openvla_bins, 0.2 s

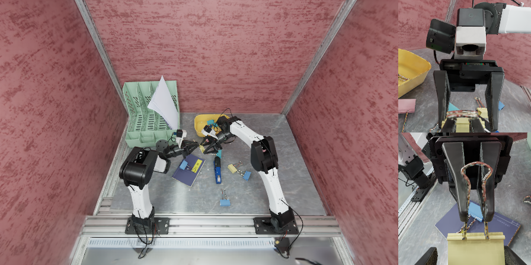R 25 89 893, -84 54 3, -28 -48 83, 65. L -15 64 873, 94 -27 19, 30 47 -83, 15. Camera 886, 1 -61 -79

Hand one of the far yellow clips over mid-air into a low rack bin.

141 124 126 120 139 124 180 112 127 128 125 114 115 0
